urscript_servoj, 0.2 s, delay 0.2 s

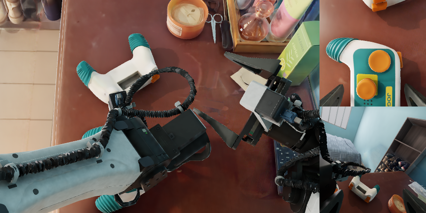R joints -12 63 16 51 -70 -23, 273 -129 223, 54 84 2, 75 -49 44, 89. L joints -57 99 58 -42 -23 -70, 228 3 36, 39 12 -91, 26 -97 -2, 89. Camera 3 0 703, 44 -8 -89, -4 -100 7
servoj([-0.2135, 1.1037, 0.2833, 0.8820, -1.2137, -0.4020]) # right
rq_move(13) # right
servoj([-0.9929, 1.7329, 1.0164, -0.7301, -0.4057, -1.2204]) # left
rq_move(12) # left

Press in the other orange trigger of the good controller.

rq_move(11) # right
servoj([-1.0528, 1.6602, 1.1111, -0.9288, -0.4034, -1.2807]) # left
rq_move(10) # left
